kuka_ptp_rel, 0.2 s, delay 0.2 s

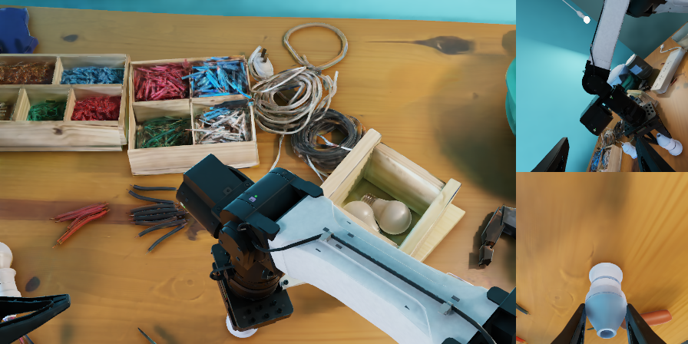R joints 44 127 107 -66 -3 114, 311 10 60, 1 9 -100, -94 -34 -4, 38. L joints 0 38 13 43 64 38, 201 156 272, 42 -90 13, -50 -34 -80, 63. Camera 30 18 792, 55 -3 -84, 1 -100 4

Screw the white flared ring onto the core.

R: PTP_REL {A1 -0.12, A2 0.11, A3 0.17, A4 -0.05, A5 -0.17, A6 -0.14}
R: GRIP(27.3)
L: GRIP(63.9)
